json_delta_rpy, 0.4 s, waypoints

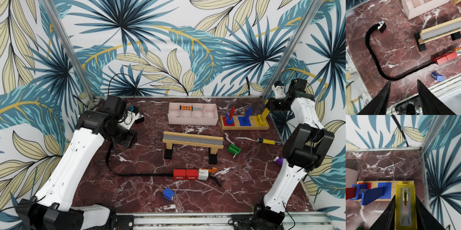R 520 -478 165, 61 1 -80, 0 -100 -1, 30. L 268 221 246, 36 -16 -92, -43 -90 -1, 52. Camera -116 55 865, 63 -1 -77, -1 -100 1

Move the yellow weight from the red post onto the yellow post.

{"right": {"position": {"x": -2.3, "y": -0.3, "z": -44.8}, "rotation": {"roll": -0.4, "pitch": -0.8, "yaw": 0.0}, "grip": 0.00}, "left": {"position": {"x": -0.1, "y": 0.1, "z": -0.1}}}
